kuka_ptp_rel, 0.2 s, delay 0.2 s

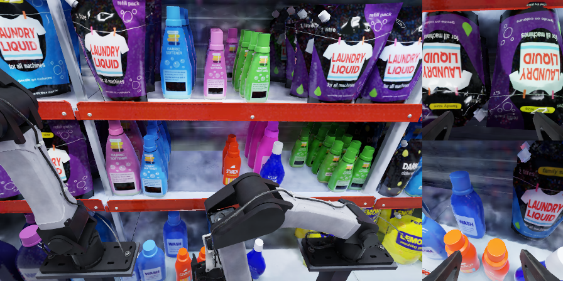R joints 100 156 55 36 72 65, 100 36 -134, 92 28 -29, 29 -96 -2, 71. L joints 95 94 82 -87 56 -78, 110 588 225, 83 -1 -56, 2 100 0, 92. Camera -326 40 519, 87 -3 -49, -3 -100 1

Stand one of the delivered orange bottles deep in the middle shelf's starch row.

R: PTP_REL {A1 -0.87, A2 3.19, A3 3.11, A4 0.16, A5 0.82, A6 -0.58}
R: GRIP(69.9)
